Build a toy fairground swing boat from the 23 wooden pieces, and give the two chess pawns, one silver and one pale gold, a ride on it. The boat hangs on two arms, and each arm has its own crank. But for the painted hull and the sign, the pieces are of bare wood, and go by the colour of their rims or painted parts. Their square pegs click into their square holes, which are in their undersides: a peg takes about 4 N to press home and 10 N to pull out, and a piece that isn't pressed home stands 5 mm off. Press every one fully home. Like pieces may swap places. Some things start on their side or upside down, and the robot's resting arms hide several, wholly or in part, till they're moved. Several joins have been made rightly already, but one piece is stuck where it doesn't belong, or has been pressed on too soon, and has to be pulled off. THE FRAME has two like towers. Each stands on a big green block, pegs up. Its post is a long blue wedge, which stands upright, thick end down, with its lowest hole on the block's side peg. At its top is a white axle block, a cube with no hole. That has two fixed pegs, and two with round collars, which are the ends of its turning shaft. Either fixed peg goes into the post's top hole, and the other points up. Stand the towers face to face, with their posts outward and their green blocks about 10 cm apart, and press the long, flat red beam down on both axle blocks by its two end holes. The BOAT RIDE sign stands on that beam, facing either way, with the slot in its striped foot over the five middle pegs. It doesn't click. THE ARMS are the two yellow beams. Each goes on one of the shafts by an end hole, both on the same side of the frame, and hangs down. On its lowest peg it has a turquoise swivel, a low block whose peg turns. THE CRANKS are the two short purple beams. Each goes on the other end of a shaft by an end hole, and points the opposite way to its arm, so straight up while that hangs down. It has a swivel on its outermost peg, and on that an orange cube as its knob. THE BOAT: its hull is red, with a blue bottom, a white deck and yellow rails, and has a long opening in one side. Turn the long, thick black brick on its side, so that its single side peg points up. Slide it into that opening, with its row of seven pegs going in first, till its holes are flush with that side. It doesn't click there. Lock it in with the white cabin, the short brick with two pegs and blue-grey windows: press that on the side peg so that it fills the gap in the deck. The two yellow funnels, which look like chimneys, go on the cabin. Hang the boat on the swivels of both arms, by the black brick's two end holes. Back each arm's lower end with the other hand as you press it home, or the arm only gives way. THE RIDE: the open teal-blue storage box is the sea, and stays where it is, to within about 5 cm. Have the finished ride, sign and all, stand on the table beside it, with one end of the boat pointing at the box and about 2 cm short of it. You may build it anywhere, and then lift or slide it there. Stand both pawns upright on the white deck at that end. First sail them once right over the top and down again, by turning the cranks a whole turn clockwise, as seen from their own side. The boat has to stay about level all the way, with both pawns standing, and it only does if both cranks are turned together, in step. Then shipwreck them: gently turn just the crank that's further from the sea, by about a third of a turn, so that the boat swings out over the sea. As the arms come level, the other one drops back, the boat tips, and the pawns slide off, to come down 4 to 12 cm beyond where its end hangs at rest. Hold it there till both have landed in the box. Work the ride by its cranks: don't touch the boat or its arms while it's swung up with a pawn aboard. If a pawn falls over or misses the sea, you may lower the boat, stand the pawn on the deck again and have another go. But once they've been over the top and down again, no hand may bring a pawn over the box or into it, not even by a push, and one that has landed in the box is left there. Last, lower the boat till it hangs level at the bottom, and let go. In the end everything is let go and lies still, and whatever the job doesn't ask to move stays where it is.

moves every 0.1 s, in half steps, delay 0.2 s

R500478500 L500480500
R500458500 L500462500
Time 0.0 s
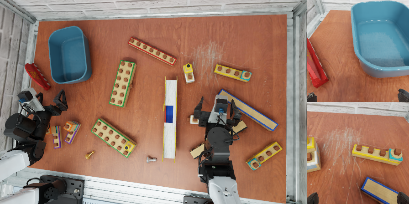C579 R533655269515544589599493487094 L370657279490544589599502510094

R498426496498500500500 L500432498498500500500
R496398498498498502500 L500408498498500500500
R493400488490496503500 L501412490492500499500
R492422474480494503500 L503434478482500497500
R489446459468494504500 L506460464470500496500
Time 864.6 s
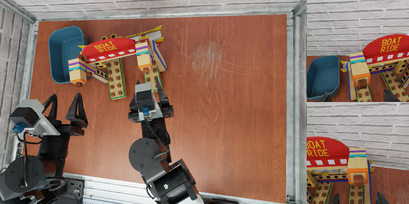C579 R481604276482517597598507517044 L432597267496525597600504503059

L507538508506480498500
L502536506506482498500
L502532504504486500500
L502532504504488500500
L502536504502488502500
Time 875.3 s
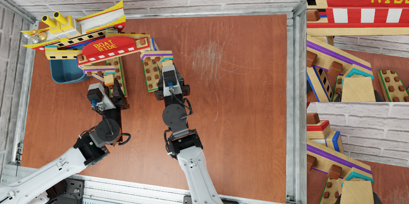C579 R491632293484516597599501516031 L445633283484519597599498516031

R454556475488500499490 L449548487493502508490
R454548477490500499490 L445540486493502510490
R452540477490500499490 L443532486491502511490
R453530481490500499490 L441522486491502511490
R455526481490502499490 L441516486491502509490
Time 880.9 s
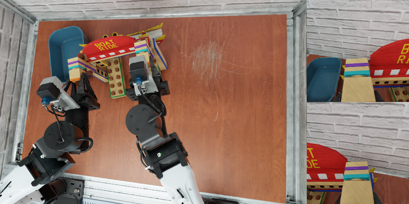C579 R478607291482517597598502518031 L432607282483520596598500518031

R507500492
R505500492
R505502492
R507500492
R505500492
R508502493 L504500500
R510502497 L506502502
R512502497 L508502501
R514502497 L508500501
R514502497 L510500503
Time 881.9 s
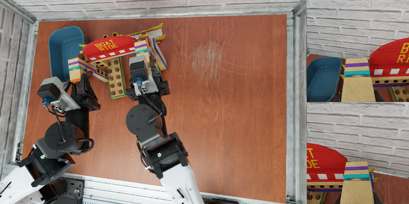C579 R478607291482517597598502518031 L432607282482520596598501518031

R514502495 L510500503
R512502495 L508502503
R510502495 L506500504
R510502493 L506502504
R510502493 L506500504
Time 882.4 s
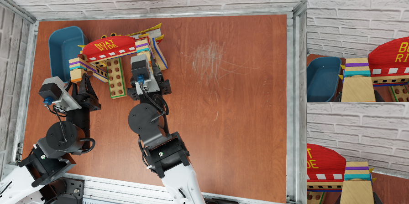C579 R479607291481517597598502519031 L433607282482521596598501518031

R510502493 L506502504
R510502493 L506502504
R510502493 L506502504
R508502495 L506502504
R506502498 L504500504
R504502498 L504500504
R502502496
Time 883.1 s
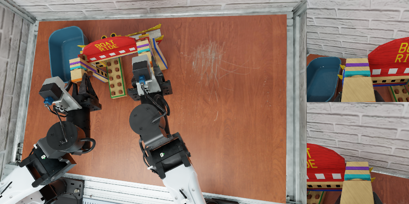C579 R480607291481518597598502519031 L433607282483521596598501518031

R502502496
R502502496
R502502496
R502502496
hold
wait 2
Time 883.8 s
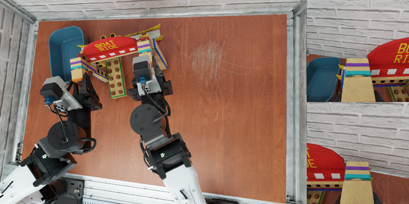C579 R480607291482518597598502518031 L433607282483520596598501518031

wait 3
R500504500 L498500500500500500532
R500508500 L498500500500500500532
R502508500 L498500500500500500528
R502508500 L496498498
R500508500 L494496498
R500508500 L494496498
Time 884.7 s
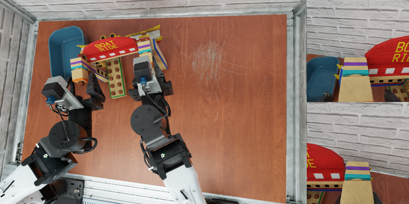C579 R480607291482517597598502518031 L434608282484521596599501516061

R500508500 L494496498
R500508502 L494496498
R500508502 L492496499
R500508502 L492496499
R500508502 L494496498
R500508502 L492496499
R500508502 L492496499
R500506502 L492496499
R500506502 L494496498
R500506500 L494496498
R500506502 L494496498
R500508502 L494496498
R502506502 L494496498
R500506500 L494496498
R500506500 L494496498
R500506500 L494498498
R500506502 L494498500
R500506502 L496498500
R500506500 L496498500
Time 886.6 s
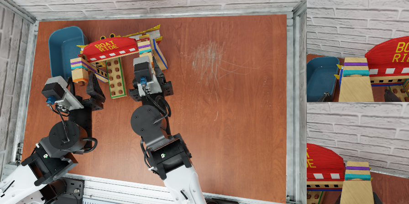C579 R480607290482517597598502518031 L434608282483521596599501517061

R500506500 L496498500
R500506502 L496498500
R500506502 L499496486
R500506502 L500492472
R500506500 L511490445
R500506500 L517488425
R500506500 L505498416490506501500
R500506500 L485514417480510501500
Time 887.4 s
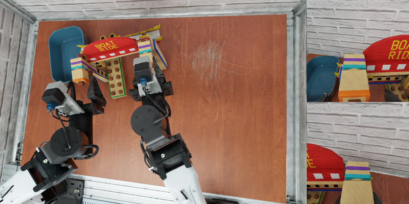C579 R480607290482517597598502518031 L436607277484520597599500516061

R500506500 L444528437478512503500
R500506500 L421536455480512505500
R500506500 L416546467480514505500
R500506500 L417542481484514505500
R500506500 L423538489486516503500
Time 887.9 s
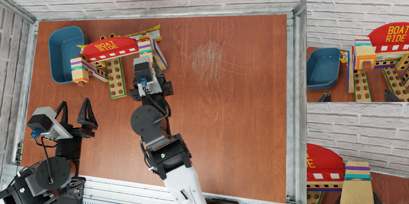C579 R481607290482517597598502518031 L430606264491527596599499510061

R500506500 L425536491488518505500
R500506500 L430532497490520505500
R500506500 L440528498492520505500
R500506500 L460522501494520502500
R498506500 L474516502496520502500
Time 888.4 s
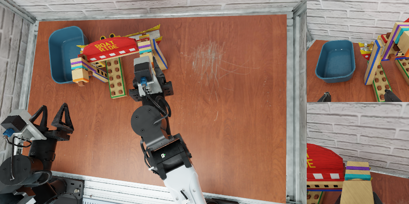C579 R481607290482517597598502518031 L410612261493533594600499508061

R500506500 L480514503496518502500
R500506502 L482512503498516502500
R500506502 L492508503500514502500
R498506500 L496506504500512502500
R498506500 L496504504500510500500
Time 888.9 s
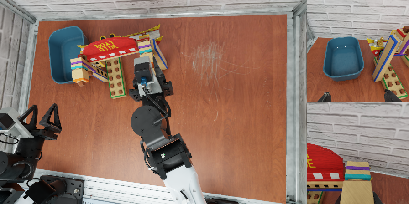C579 R481607290482517597598502518031 L401615262497535594600500503061

R500506500 L492502507502510500500
R500506502 L494500504502508500500
R500506502 L496500504502508500500
R500506500 L498500504502508500500
R498504500 L496500504502508500500
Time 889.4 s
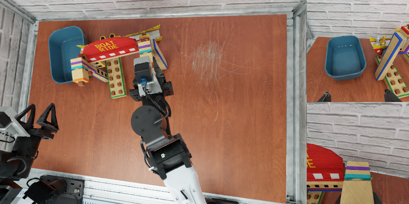C579 R481607290482517597598502518031 L398615262499536593600500501061

R498506500 L496500504502508502500
R500506500 L500498504502506502500
R500506502 L502498502502506502500
R500506502 L504498502504506500500
R500506500 L504498502504506500500
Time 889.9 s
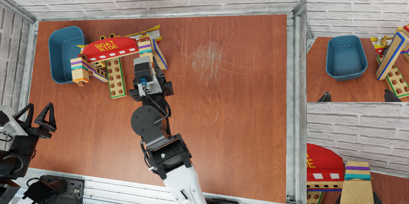C579 R481607290482517597598502518031 L396616263500537593600500500061

R498506500
R498506500 L502498502
R500506500 L502498502
R500506502 L502498502
R500506502 L504496502
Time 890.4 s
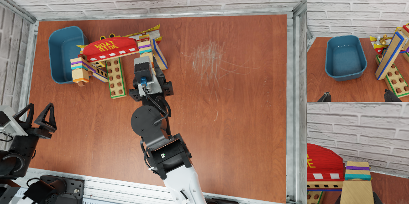C579 R481607290482517597598502518031 L397616263501537593600499499061

R498506500 L504496502
R498506500 L502496502
R498506500 L502498502
R500506502
R500506502
